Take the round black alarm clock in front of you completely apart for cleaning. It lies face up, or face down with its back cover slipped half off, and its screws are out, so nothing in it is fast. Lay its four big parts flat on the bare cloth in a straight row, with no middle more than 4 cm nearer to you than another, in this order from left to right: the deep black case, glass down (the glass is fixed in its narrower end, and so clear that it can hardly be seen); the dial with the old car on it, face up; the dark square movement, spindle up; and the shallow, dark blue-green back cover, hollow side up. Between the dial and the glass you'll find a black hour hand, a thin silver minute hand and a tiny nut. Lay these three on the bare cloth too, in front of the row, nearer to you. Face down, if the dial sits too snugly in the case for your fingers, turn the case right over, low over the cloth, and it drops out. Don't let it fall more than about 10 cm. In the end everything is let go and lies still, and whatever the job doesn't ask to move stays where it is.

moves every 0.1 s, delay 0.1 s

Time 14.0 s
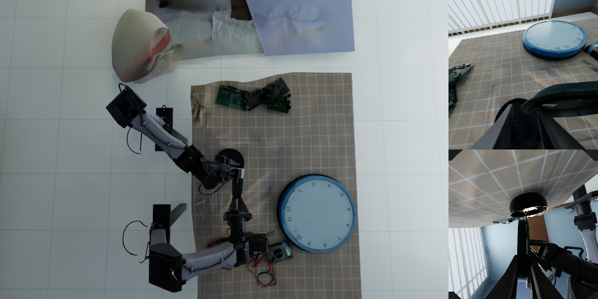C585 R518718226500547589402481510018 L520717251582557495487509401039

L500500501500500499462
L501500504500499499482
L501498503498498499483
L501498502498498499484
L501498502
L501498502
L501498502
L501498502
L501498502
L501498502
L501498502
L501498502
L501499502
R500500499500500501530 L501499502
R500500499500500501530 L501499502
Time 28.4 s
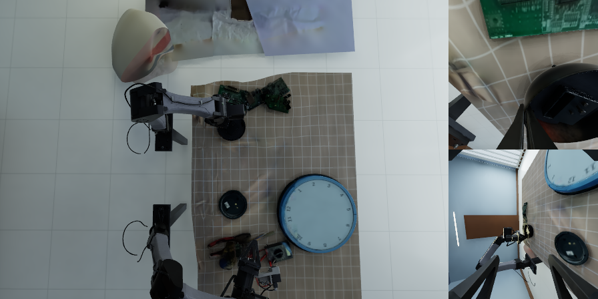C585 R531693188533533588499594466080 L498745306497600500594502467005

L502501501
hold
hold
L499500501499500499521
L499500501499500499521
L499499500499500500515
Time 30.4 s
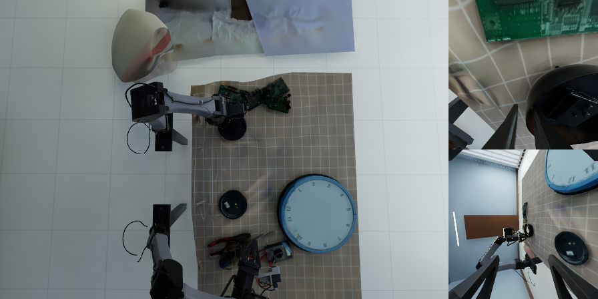C585 R531693188533533588499594466080 L499746306498600499594502467024

L502498500
L502498500
L502498500
L502498500
L502498500
L502499500
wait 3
L501495500
L501491500
L502479500500501500500
L502469499499502500500
L511467497495509503500
L517471495491516506500
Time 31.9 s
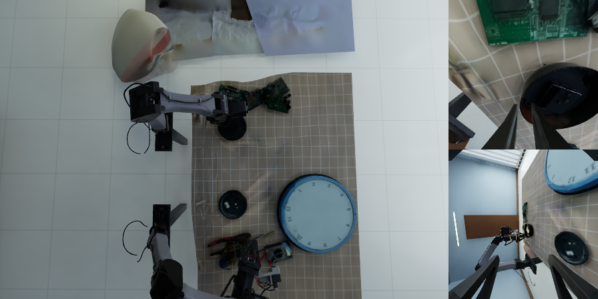C585 R531693188533533588499594466080 L502738306501600499594499466024

L526485494487524511513
L527502492484530516513
L520515490485529517530
L511518489486525516524
L497520490490517512529
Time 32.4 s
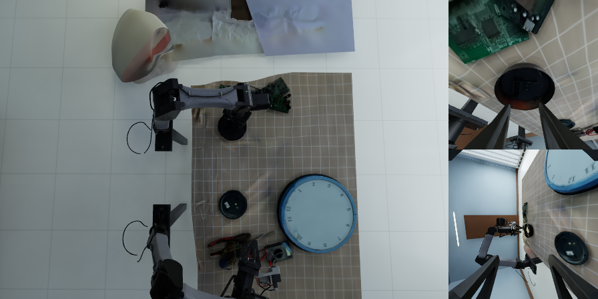C585 R531693188533533588499594466080 L518731305493599487581498442053

L491523491493511509517
L487524493495506508509
L488525494496504507500
L488524495497502507500
L490523495498501507500
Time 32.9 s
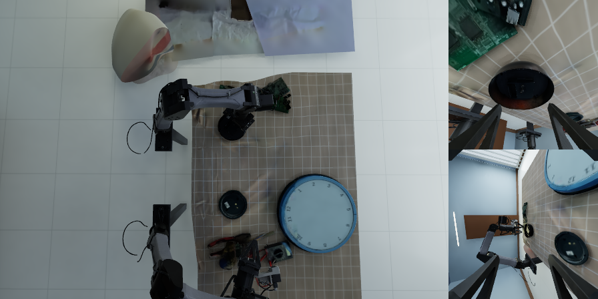C585 R531693188533533588499594466080 L518733303487598483574498433076

L493521496498501506500
L494520497498501505500
L494520497498501506500
L494520496498501505500
L494517497498501505500
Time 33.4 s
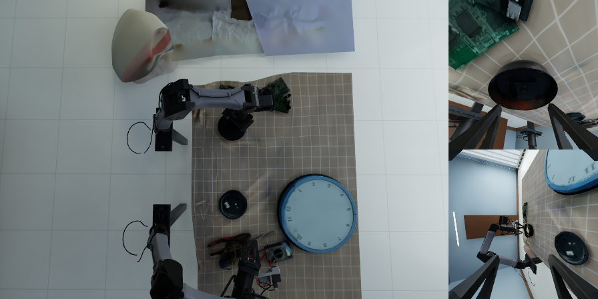C585 R531693188533533588499594466080 L517736303484597482574500433076

L496511498
L500503500
hold
hold
hold
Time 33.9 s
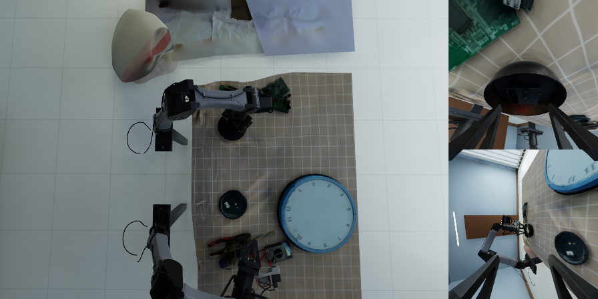C585 R531693188533533588499594466080 L516738302482596481574500432076

hold
L499502499
L499504499
L498508498
L498512498
L498514498
L499515497
L501513497
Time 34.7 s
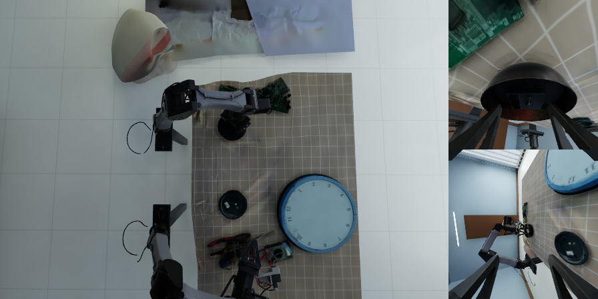C585 R531693188533533588499594466080 L515742302481596480574501432076

L502510497
L502506497
L502503497
L501502497
L501501497
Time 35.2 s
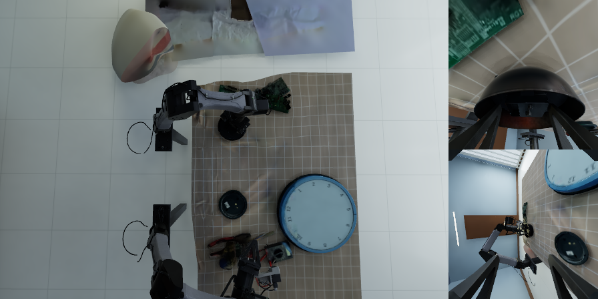C585 R531693188533533588499594466080 L515745302482596480574500432076

L500501497
L500501498
hold
hold
hold
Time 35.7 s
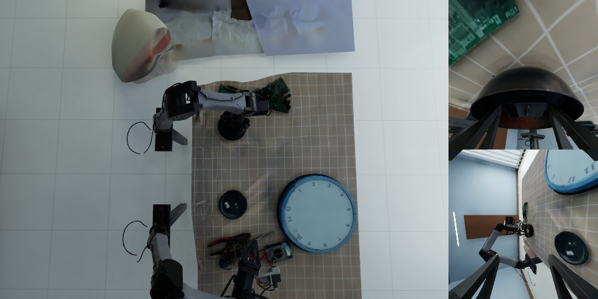C585 R531693188533533588499594466080 L515745301482596481573500432076

L500500500501500500464
L500500500501500500464
L500500500501500500482
L500500501501500500485
L500500501501500500485
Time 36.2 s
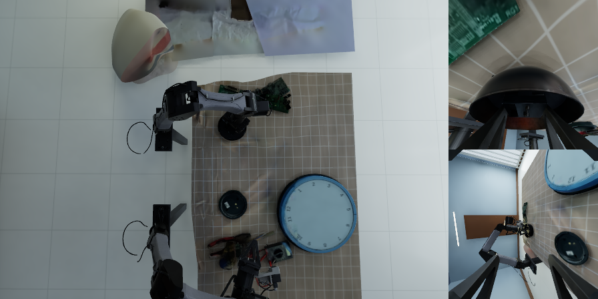C585 R531693188533533588499594466080 L515745301482596481574500433056

L499500501501500500485
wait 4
R500501502500500501500 L500497500
R501501503500500502500 L500495500
R502503505501500505500 L500488500
R503504508502500506500 L500482500
R503505511502500508500 L499472500
R504506513503499509500 L500463500
R504507513503499510500 L502454497499502497490
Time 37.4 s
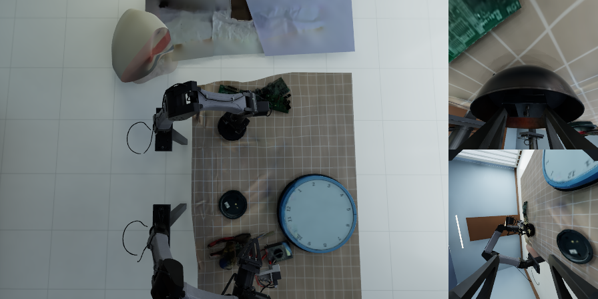C585 R531694190532533589492594468080 L515744301481596481574501433056

R504507513503500510500 L504448493497504494490
R504505513503500510500 L508449477492512483490
R504504513503500509500 L513449463487519474490
R504505513503500510500 L518453446481527464490
R505506513503500510500 L524460436476532457490
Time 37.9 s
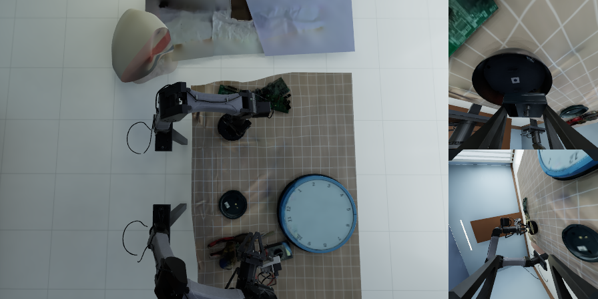C585 R532697195526533591479594472080 L516731292493597475563485424056

R505506513503500510500 L531465432474534453490
R505505513503500510500 L538463430472535449490
R505504513504500510500 L543459428471536445490
R506504513504500510500 L544453426470537442490
R506503515504500509500 L544448425470537440490
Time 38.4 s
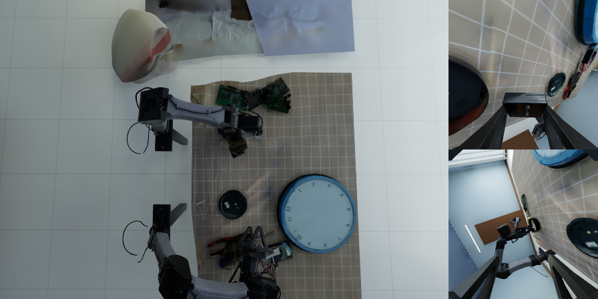C585 R533700199522533592467591475080 L520729270515584448522446419056

R507502517503500507500 L544443425469538439490
R508502523503500505500 L542438425469538438490
R509504528503501503500 L540440426468538438490
R509506533503501502500 L534448429470537441490
R510500535502501498500 L528451433471537443490
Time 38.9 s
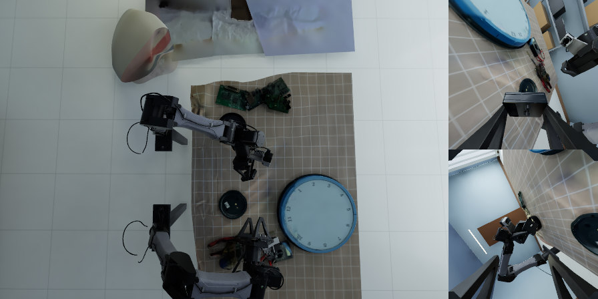C585 R534708208516533593453586477080 L533721240524544413451428450056

R511488529501501493500 L521449447475531450490
R511479521501502490500 L519443460478525454490
R510476511501502490500 L513442477484517462490
R507478505501502491500 L509449488488511471490
R505479503501501492500 L505461495492507478490
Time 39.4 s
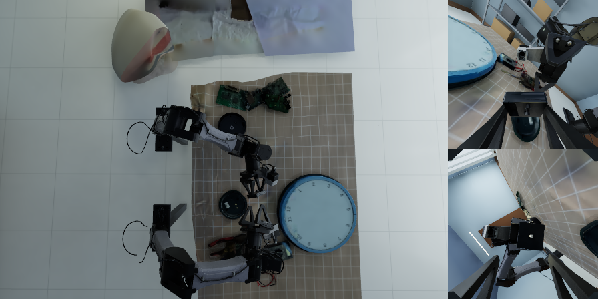C585 R537710216517533593453585478080 L538717226512520403422441478056

R502480503501500493500 L505469496494506483490
R500479504501499493500 L505472497495505485490
R500479504501499493500 L505474497495504486490
R500480504501499493500 L505478498496503488490
R500485503501499495500 L503486500498502491490
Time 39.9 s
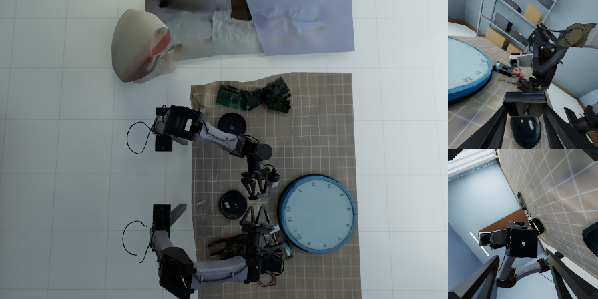C585 R537708216518533593454586478080 L539711225510514401416449484056

R501491501501499497500 L502493501499501495490
R501497500 L502498501
R502499500 L502500501
L502501501
L501501501
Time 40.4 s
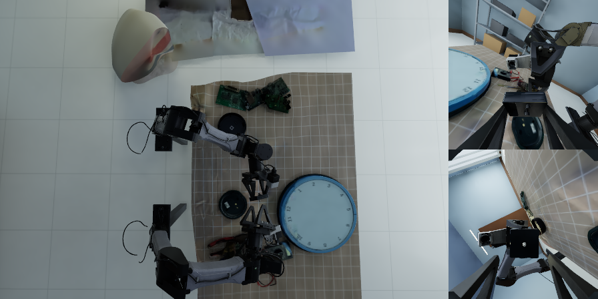C585 R537705217519532593458588479080 L539708224508511401412454487056

hold
R500503500
R500504500
R500504500
R500504500
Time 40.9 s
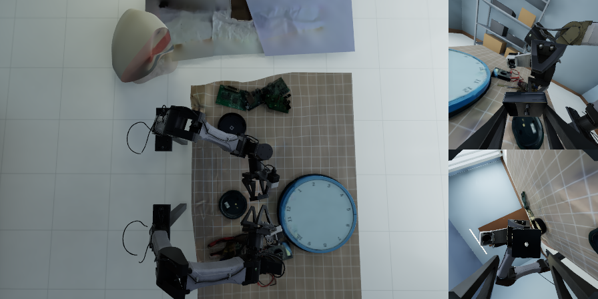C585 R538704217519531593460589478080 L539708224508511401412454487056

R500504500
R500503500
R500503500
R500503500
R500503500
R500503500
R500502500
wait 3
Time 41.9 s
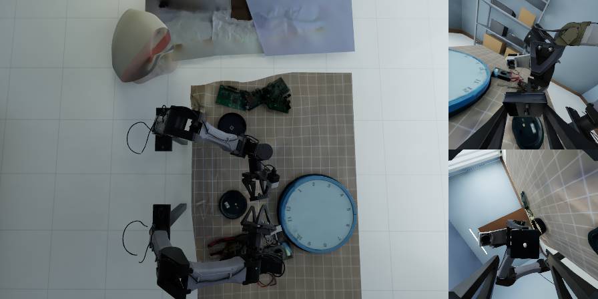C585 R538705217519531593459589479080 L539708224508511401412454487057

R499502502
R498503504
R499506510
R499508514500501501500
R500509517
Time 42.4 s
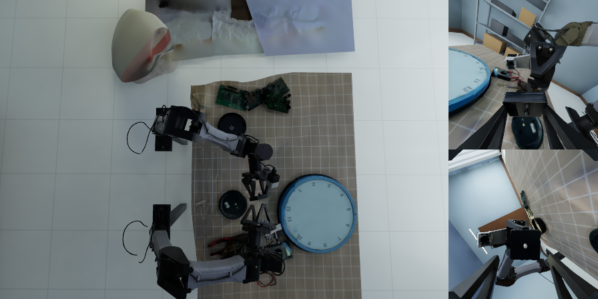C585 R537706218518531593458588478080 L539708224508512401412454487057

R502506517
R504500513499503497500
R505497509499503496500
R504493503498503495500
R504491499498503495500
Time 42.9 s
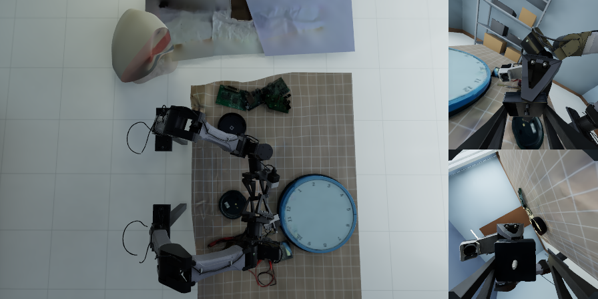C585 R537711225516530594454587480080 L539708224509512401412454487057

R502492498498503495500
R501492498498502496500
R500492498497502496500
R499492498497502496500
R499493498497502496500
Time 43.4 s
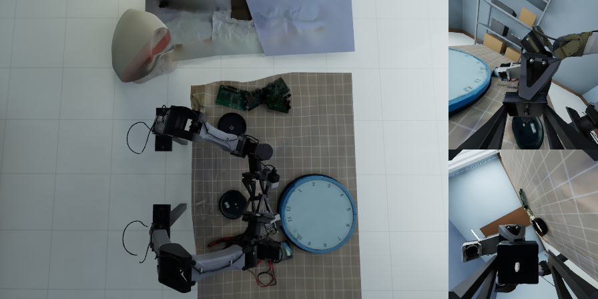C585 R538710225517530594455587480080 L539708224509512401412454487057

R500494498498502497500
R501498499
R501503499
R500504499
R500502500
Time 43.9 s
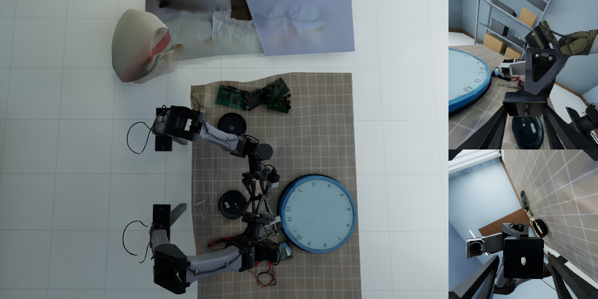C585 R538708225520532593457588479080 L539708224509512401412454487057

hold
hold
R500501500500500500460
R500501500500500500460
R500501500500500500480
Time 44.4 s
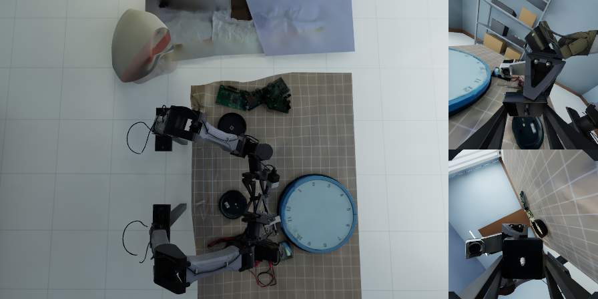C585 R538708225520532593457588479059 L539708224509512401412454487057

R500501500500500500485
R500501500500500500485
R500501500500500500485
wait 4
L500500500500500500527
L501500500500500500527
L501500500500500500519
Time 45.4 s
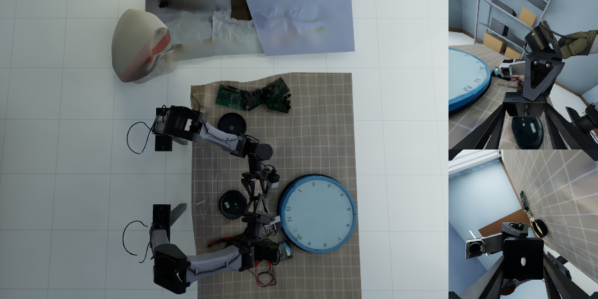C585 R538709225520532593457588479056 L539708224509512401412454487072

hold
R500498500
R500498500
R500498500
R500498500
R501498500 L500499504
L499499508
L498498519
L497496530
R500497496 L492496543502501501500
R499496492 L486493550504502500500
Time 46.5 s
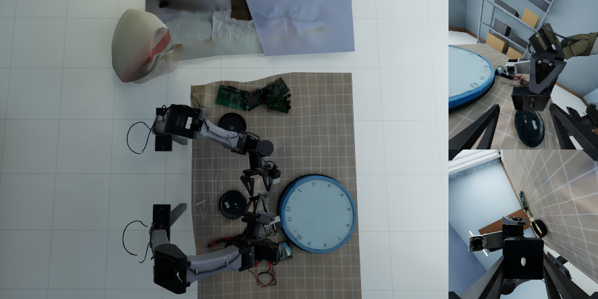C585 R538709225520532593457588479056 L541710229511513401414452484082

R496496488499496496490 L477492555514502501500
R492496485497492493490 L471496557523502503500
R487506490492483484490 L465503559535502507500
R480523499487475479490 L460512564544500511500
R471539509481467475490 L454521573554498515500
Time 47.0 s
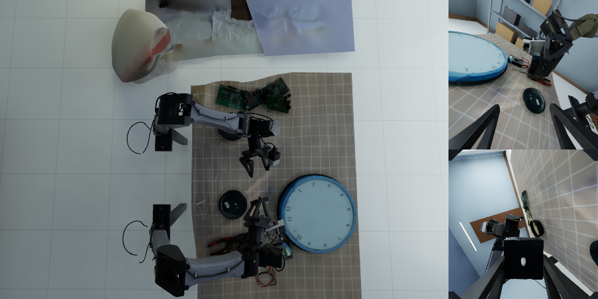C585 R538705222517534592476592470056 L540710249515532406416454471082

R466546513477463471490 L448524581560497518500
R464545518475459467490 L445522584562497519500
R465543517474457464490 L445520581560497520500
R469544513473458463490 L448519577557496519500
R471545510473458462490 L454517577555495518500
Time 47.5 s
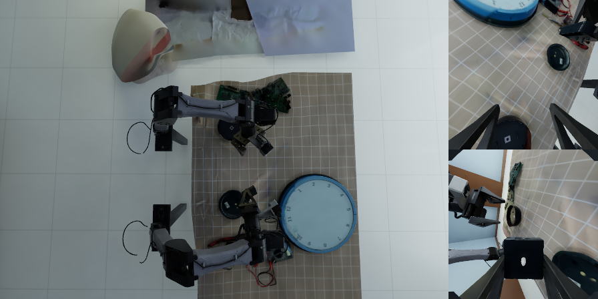C585 R528718230495559580541574448056 L529721278510589455428475436082

R471544509473459462490 L460514571551496515500
R475538508473459458490 L465513565547496513500
R481531508475460456490 L471518547535497510500
R487530507476461456490 L473526533524497509500
R495533503480469464490 L480528520514498506500
